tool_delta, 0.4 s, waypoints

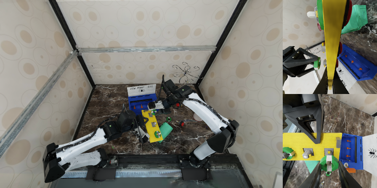R 84 614 375, -58 82 0, -27 -18 95, 39. L 26 640 327, 73 49 47, -56 83 1, 8. Camera 883, -1 76 65, 100 1 0

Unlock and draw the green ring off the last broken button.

R435458481494483535487 L500501500499500500492
